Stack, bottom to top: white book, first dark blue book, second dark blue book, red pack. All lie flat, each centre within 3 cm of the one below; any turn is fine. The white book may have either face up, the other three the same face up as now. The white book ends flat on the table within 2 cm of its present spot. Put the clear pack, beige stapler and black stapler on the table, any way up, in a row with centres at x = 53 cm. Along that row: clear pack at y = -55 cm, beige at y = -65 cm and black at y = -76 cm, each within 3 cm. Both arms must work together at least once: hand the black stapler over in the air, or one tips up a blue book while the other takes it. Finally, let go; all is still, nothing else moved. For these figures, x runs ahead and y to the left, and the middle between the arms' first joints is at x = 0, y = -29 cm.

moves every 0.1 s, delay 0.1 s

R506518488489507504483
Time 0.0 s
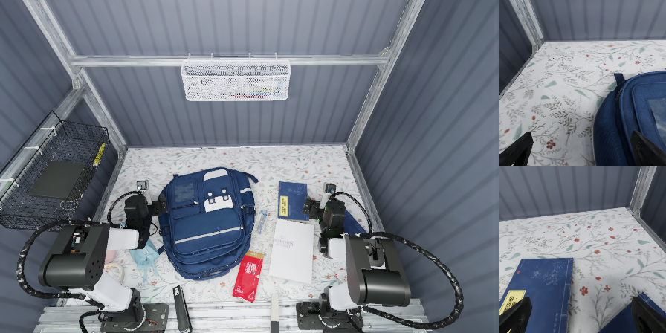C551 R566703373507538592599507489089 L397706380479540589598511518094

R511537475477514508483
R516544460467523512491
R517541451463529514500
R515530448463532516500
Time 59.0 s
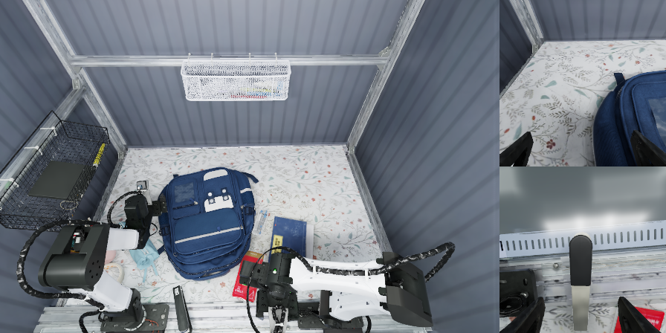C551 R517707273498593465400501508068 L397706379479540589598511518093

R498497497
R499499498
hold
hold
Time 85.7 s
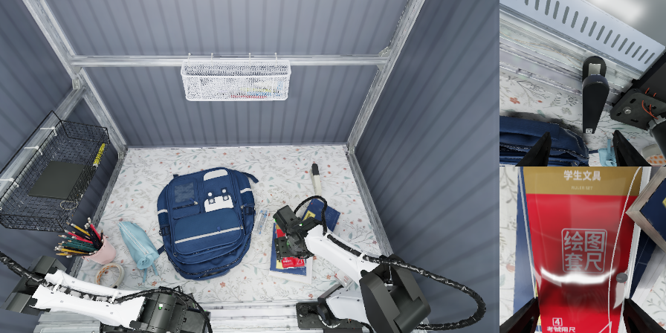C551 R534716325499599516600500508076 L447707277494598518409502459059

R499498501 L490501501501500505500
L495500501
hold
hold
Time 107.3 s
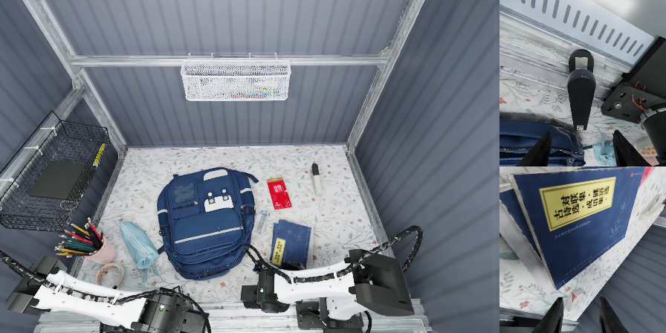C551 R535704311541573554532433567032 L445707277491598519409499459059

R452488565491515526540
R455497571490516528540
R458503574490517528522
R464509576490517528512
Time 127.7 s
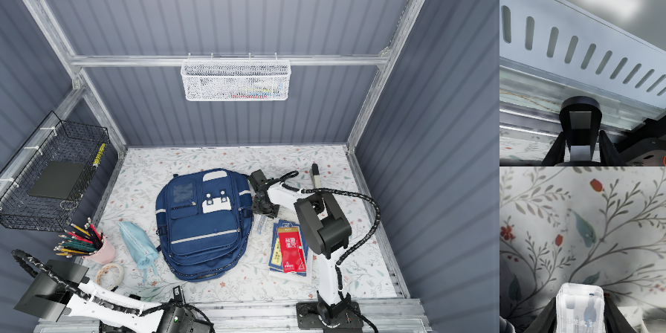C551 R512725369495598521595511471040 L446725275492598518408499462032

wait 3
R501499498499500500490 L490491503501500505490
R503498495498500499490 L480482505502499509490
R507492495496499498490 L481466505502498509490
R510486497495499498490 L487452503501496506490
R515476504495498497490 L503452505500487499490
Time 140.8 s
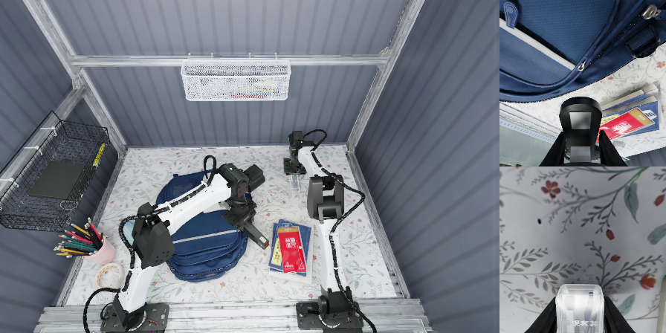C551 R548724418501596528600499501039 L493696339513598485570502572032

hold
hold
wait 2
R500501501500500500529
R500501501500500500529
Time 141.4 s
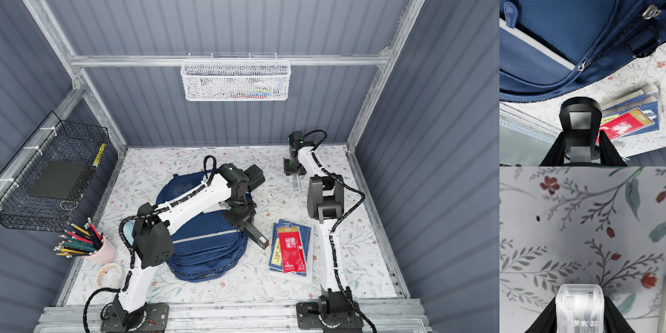C551 R548724418501596527600499501041 L493696339513598485570502572032

R500501501500500500526
R500498502
R500495503
R500495503
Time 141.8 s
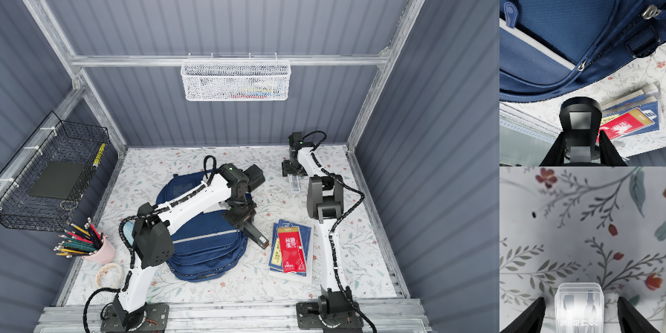C551 R548726418501597526600499501067 L493696339513598485570502572032

R500495503
R500495503
R500497502
R500495496498500500500
R501492490496500499500
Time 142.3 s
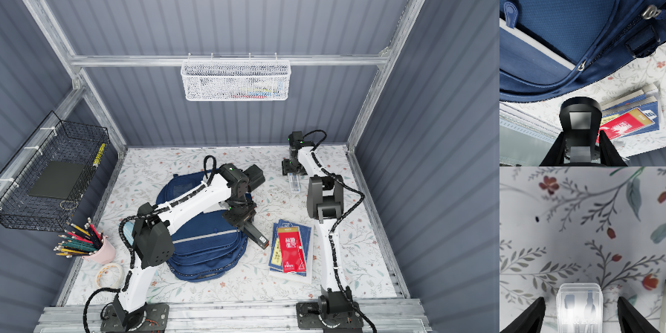C551 R548724418501596526600499501067 L493696339513598485570502572032

R500476492498500500500
R499462494501499500500
R497444497508497502500
R495430498515495503500
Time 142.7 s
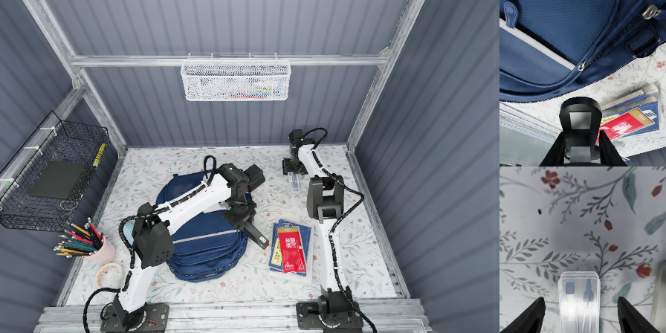C551 R548721416501597524600499501067 L493696339513598485570502572032

R494424489518491505500
R492422486522488506500
R490430476523486507500
R488439468522484507500
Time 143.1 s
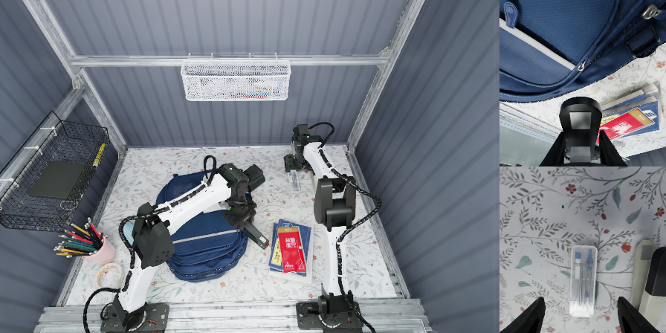C551 R547703408495593535600502508067 L493696339513598485570502572032

R485444456521482508500
R482444450523480508500
R478445441524479509500
R475446436525478510500
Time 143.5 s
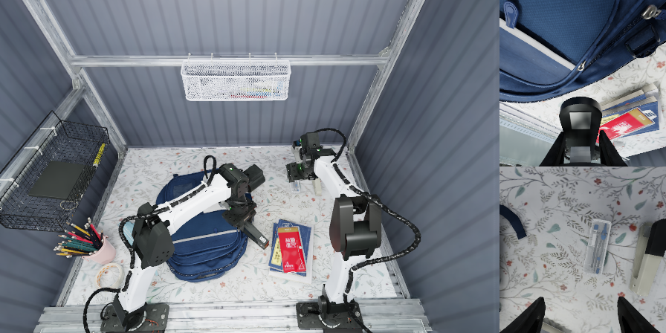C551 R543689384481587547596507526067 L493696339513598485570502572032

R469452434525479510500
R466459433524479510500
R460468434523481509500
R458474435522482509500
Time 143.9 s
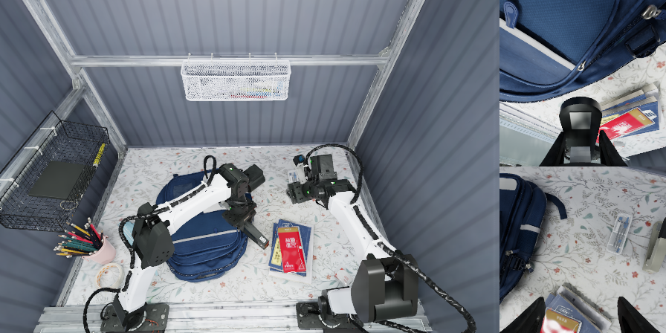C551 R534679359466575557590507544067 L493696339513598485570502572032

R457479439522485508500
R459483443522488509500
R459486450522491510500
R460488457521494511500
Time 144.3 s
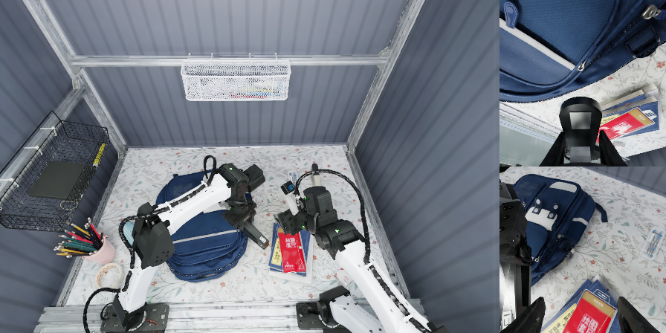C551 R519677337450561561579503562067 L493696339513598485570502572032

R458491470519494512500
R457493481517495513500
R462501500514497513500
R465510513511498511500
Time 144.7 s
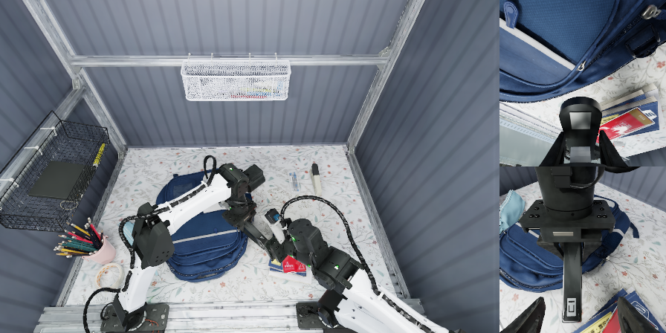C551 R506682327438552560569500572067 L493696339513598485570502572032

R474516520507500508500
R479517519505500506500
R487510513504501505500
R493505507503501504500
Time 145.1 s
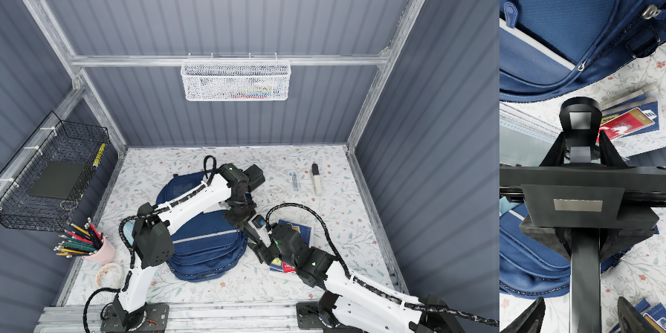C551 R502694330441557557569499572067 L493696339513598485570502572032

R496496505504501505500
R497493504504501506500
R498492503504501506500
R498492503504501505500
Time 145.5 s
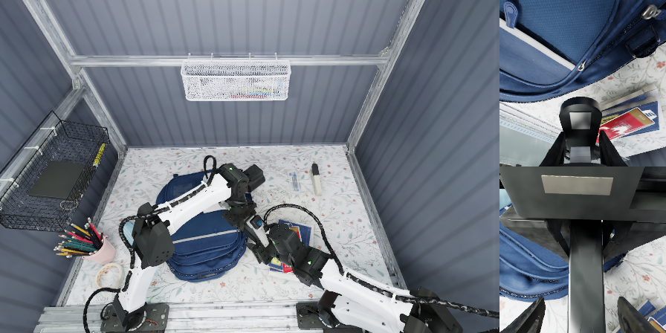C551 R501695331441557557569499572067 L493696339513598485570502572032

R498492503504501505460
R498492503504501505460
R498492503504500505460
R497492501503500505471
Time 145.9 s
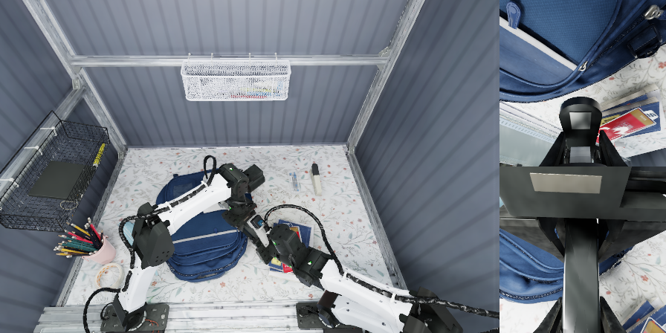C551 R501695331441555559570499571029 L493696339513598484570502572032

R497492501503499504472
R497492501502499503472
R497492502502500503490
R496492501502499503490
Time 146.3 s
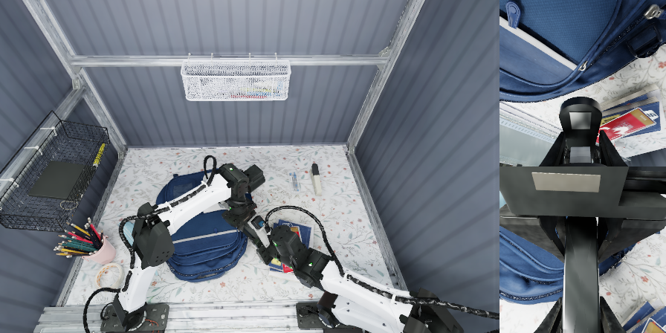C551 R501695331440554559570499571029 L493696339513598484570502572032

R497492501502499503490
R497493501502499503490
R497493501502499503490
R496493502
R496493502
R496493501
R496494501
R497494501
R497494502
R497494502
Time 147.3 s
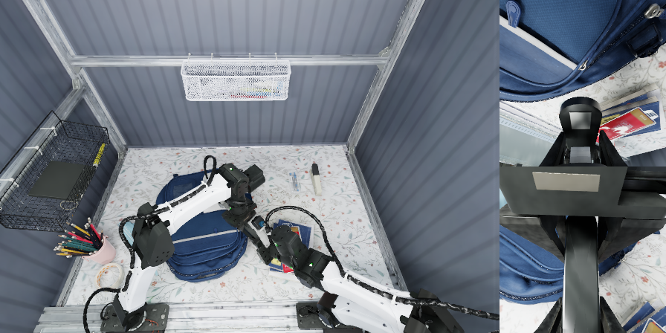C551 R501695331440554559570500571029 L493696339513598484570503572032

R497494501
R497494501
R497494501
R498494502
R498494502
R498494502
R498494502
R498495502
R498495502
R498495501
R498495501 L500500500500500500531
R498495502 L500500500500500500531
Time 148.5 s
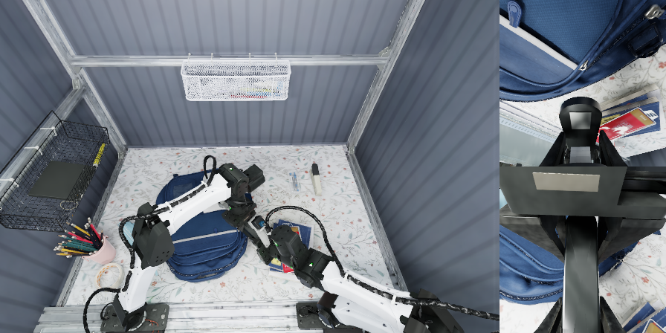C551 R501694331439553559570500572029 L493696339513598484569502572035

R498495502 L500500500500500500527
R504507500498502496490 L496501497
R505511499497502494490 L496501496
R506511500497503494490 L496501496
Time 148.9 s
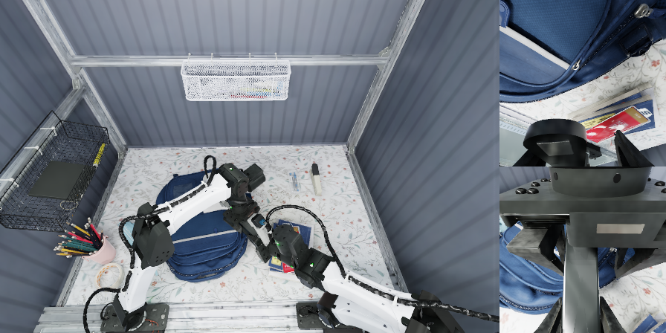C551 R499690332435547560569501573029 L494696340515598486569500572062

R506511500497503494490 L496501496
R506511500497502495490 L496501496
R505512499497501495490 L496501497
R504511498497501496490 L494494499499501500500
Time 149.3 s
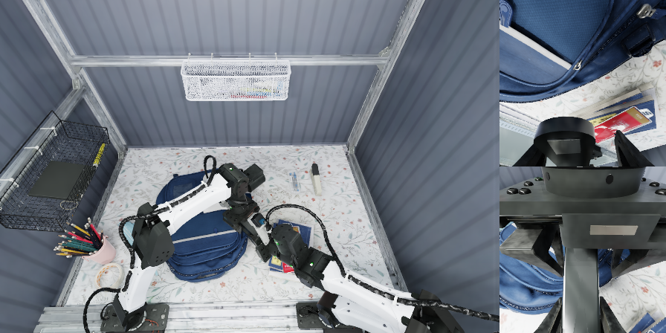C551 R500691332437549560569501572029 L494696339514598485569501572062

R504508498498501497490 L492488501500501499500
R502504499 L487476508503501495500
L483463516506499492500
L472459525508495490500
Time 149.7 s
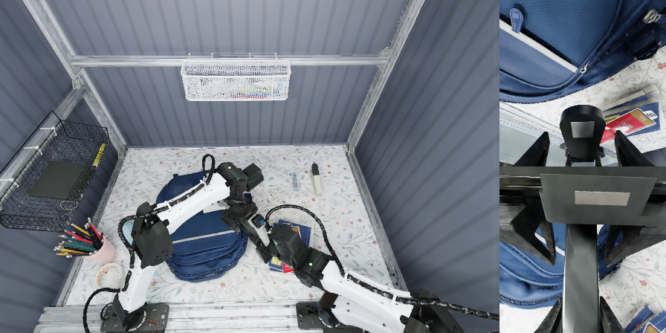C551 R501693332440552560570500571029 L491694341515598485570501572062

L464461529509491491500
R505503495498495500490 L454475529506487494500
R510506491497490499490 L449489528503485497500
R525502497497490499490 L459499520501488499500
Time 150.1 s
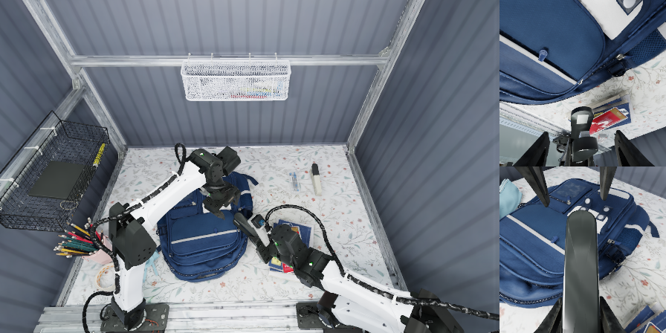C551 R502693332438553558569501572029 L476685350521597493559493581062

R536500504498491500490 L471501514501492499500
R546497519500498500490 L488498507502497498500
R548493529501502500490 L498494504503500498500
R550490538502505500490 L502492503504501497500
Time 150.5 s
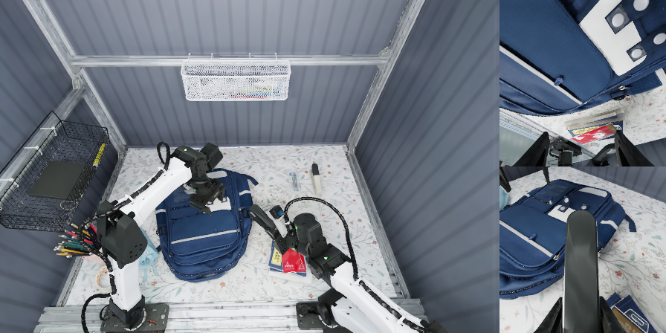C551 R522691343445553565577502564029 L468687353520598492552496585062

R550484546504507501490 L502492503504501497500
R552487548505508501490 L502492503504501497500
R553490547505509500490 L502492503504500497500
R555492547506509500490 L502494502503500498500
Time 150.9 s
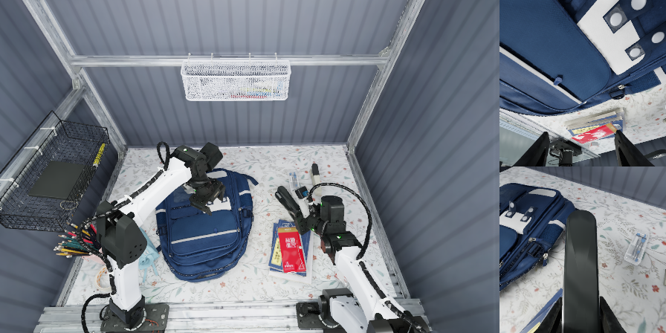C551 R543690359460555573588502547029 L468685353522597494553493585062

R556491548507509500490 L501497501
R558492548507510500490
R559493548507510500490 L500502500
R559497548507511499490
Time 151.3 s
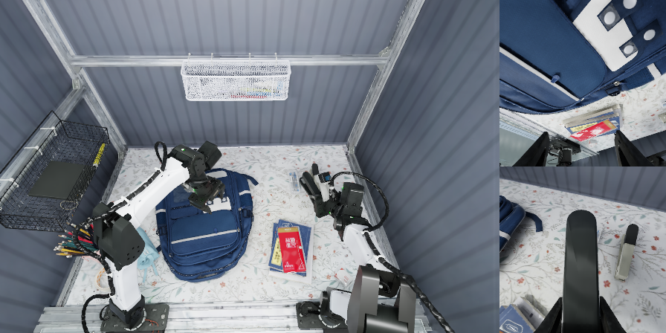C551 R563691372473555579595502531029 L468685353523597495553492585062

R560500549507512499490
R558507550507512499490
R560512551507514498490
R557519551506515498490
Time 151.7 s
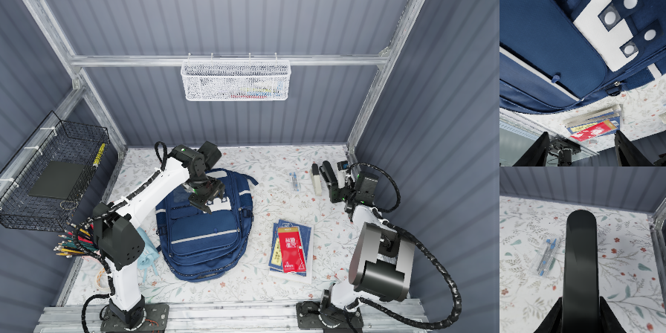C551 R582696388485554583599501517029 L468685353523597495553492585062

R554525550506515499490
R544528545506512499490
R536529539506510499490
R523525526506506499490
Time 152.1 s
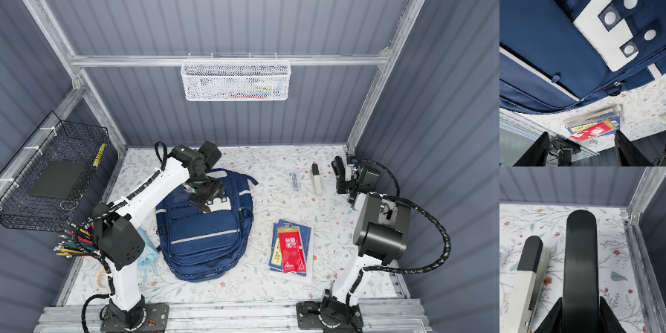C551 R596709402497554584600500503029 L468685353523597495553492585062

R515520517506503499490
R508515509505500499490
R505514506504499499490
R504512503504499499490
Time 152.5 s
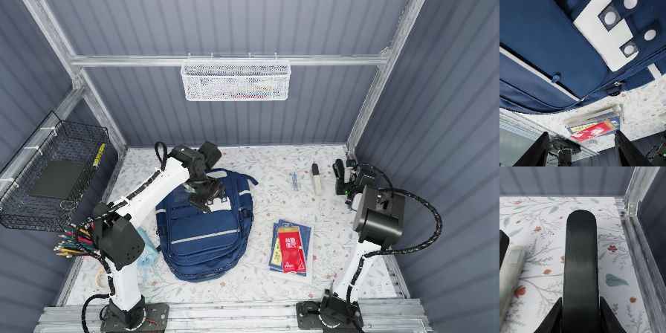C551 R598718405499553585600501501029 L468685353523597495553492585062

R504512501503499499490
R503510500502499500490
R502509498
R502506498
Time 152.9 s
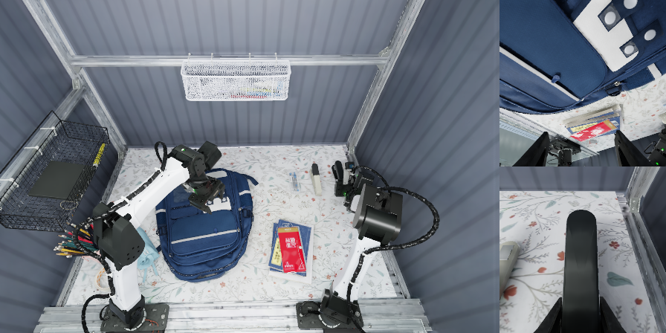C551 R598722406499553585600500501029 L468685353523597495553492585062

R502504498
R501503497
R501503497
R501504497
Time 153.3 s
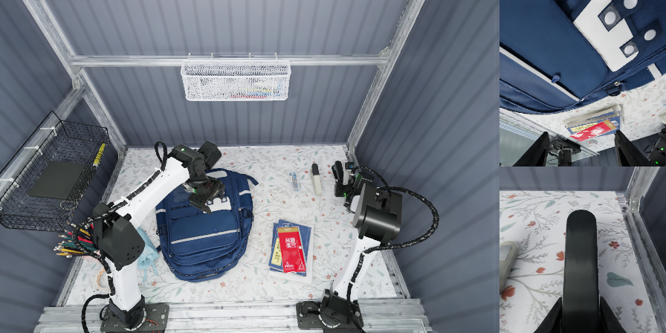C551 R599721406500552585600500501029 L468685353523597495553492585062

R500505496
R498506496
R496504497
R496502498
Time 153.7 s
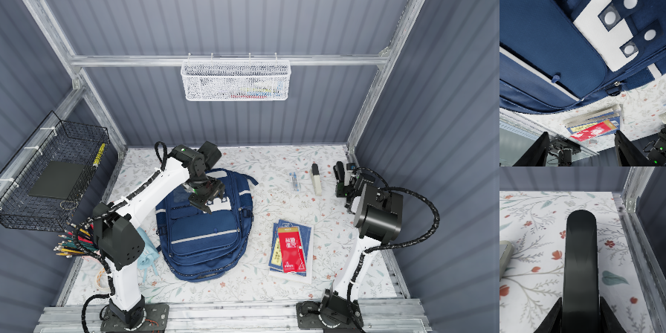C551 R599722406500552586600500500029 L468685353523597495553492585062

R497501499
R498500499
hold
hold
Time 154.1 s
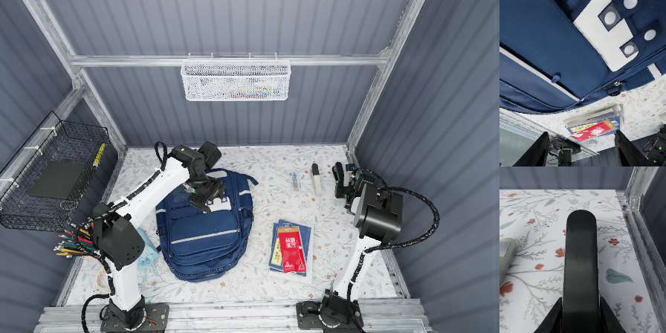C551 R599723405498552586600501501029 L468685353523597495553492585062

hold
hold
R500499500499500500531
R500499500499500500531
R500500500499500500526
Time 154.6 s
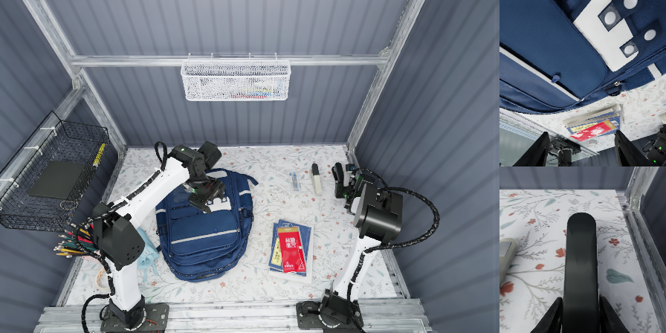C551 R599722406498551586600501502058 L468685353523597495553492585062

hold
R500502499
R500502499
hold
R499497494497500501500
R499491489497500501500
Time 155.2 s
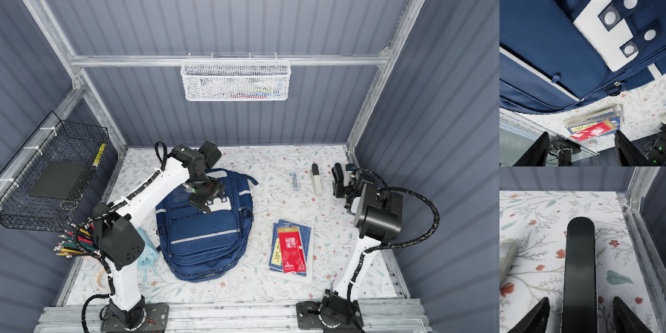C551 R599723405498552586600501502058 L468685353523597495553492585062

R497478477496499502500
R496466467496499502500
R496457460496499502500
R496455459496499502500
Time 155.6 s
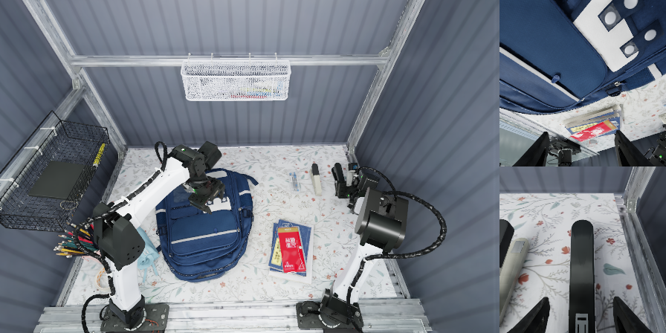C551 R599709397498552585600501502058 L468685353523597495553492585062

R498464469498500501500
R499475478500500501500
R498495486
R496508489496500503500
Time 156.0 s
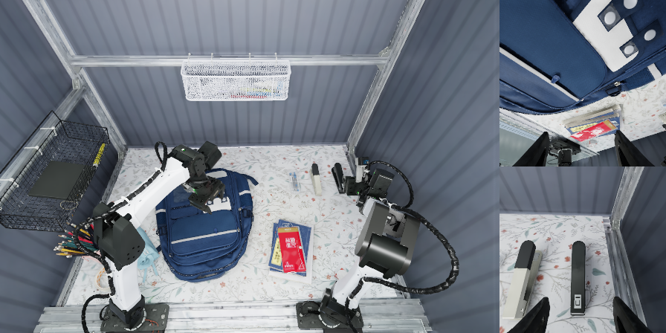C551 R600697393500549587600499501058 L468685353523597495553492585062

R495512491496500503500
R495510492497500502500
R496508493497500502500
R497506494
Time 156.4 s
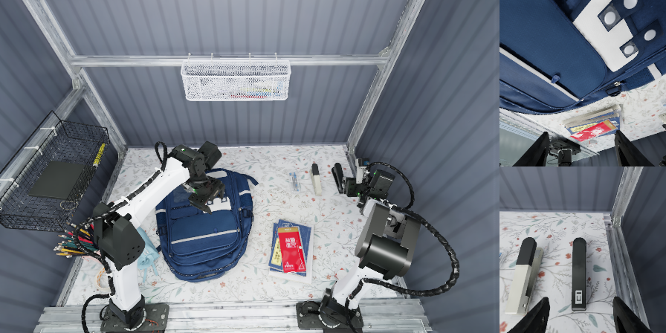C551 R600699392499551586600500501058 L468685353523597495553492585062

R497504496
R498502497
R499500498
hold
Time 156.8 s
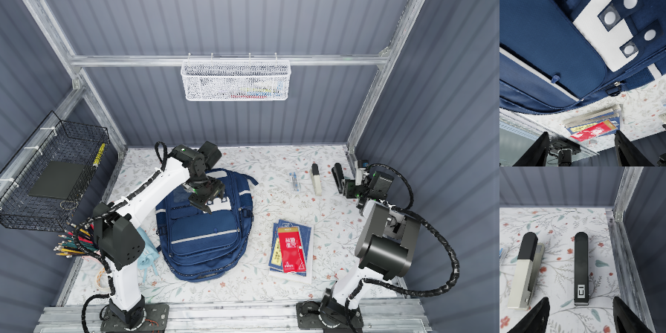C551 R599700391499552585600501501058 L468685353523597495553492585062

hold
hold
hold
hold
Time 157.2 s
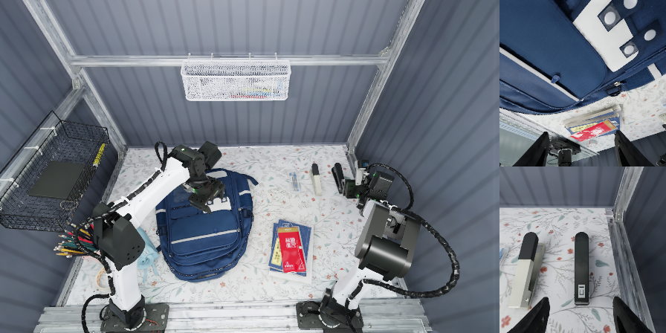C551 R599700391499552585600501501058 L468685353523597495553492585062

hold
hold
hold
hold
